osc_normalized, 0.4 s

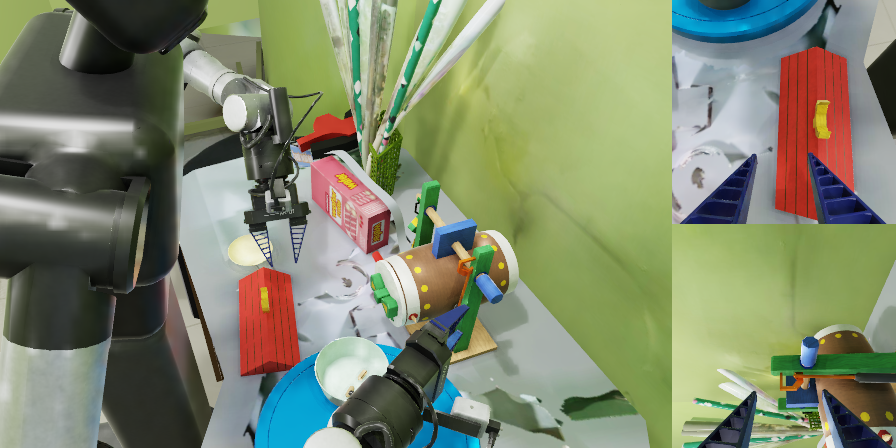R 429 -184 243, 82 57 0, 0 0 -100, 56. L 204 107 122, 2 -61 -79, -100 -1 -2, 44. Camera 169 -611 851, 14 73 -67, 98 -19 0

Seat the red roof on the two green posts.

[0.000, 0.000, 0.000, 0.000, 0.000, 0.000, -0.08, -0.209, -0.125, -0.114, -0.003, 0.004, -0.055, 0.14]
